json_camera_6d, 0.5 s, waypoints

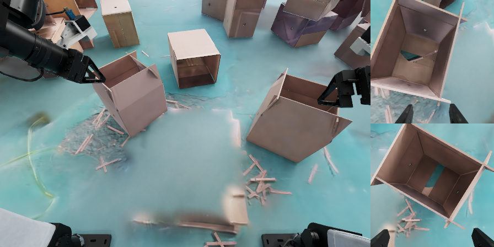R 350 -51 346, 0 16 99, 100 0 0, 95. L -245 -126 434, 39 16 91, 86 29 -42, 43. Camera 554, -2 -57 -82
{"right": {"position": [0.350, -0.051, 0.346], "rotation": [0.001, -0.987, 0.162, 1.000, 0.001, -0.001], "gripper": 0.095}, "left": {"position": [-0.245, -0.126, 0.434], "rotation": [0.331, -0.943, 0.019, 0.857, 0.292, -0.424], "gripper": 0.043}}

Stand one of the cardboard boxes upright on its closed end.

{"right": {"position": [0.350, -0.051, 0.346], "rotation": [0.001, -0.987, 0.162, 1.000, 0.001, -0.001], "gripper": 0.095}, "left": {"position": [-0.180, -0.147, 0.486], "rotation": [0.458, -0.883, -0.104, 0.691, 0.427, -0.583], "gripper": 0.043}}
